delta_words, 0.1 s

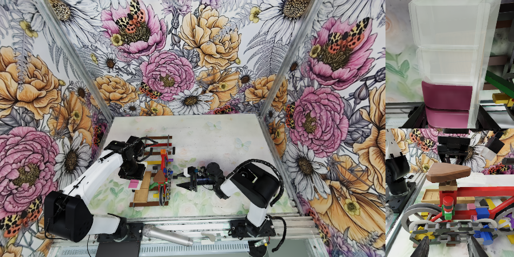R -70 759 293, -99 11 -2, -2 0 100, 45. L -281 750 301, -2 100 -6, 100 2 -9, 53. Camera 885, 0 77 63, 100 0 0

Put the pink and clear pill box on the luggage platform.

R right 0 tipaway 0 open 1 L right 16 down 18 near 33 tipaway 5 ccw 8 close 41
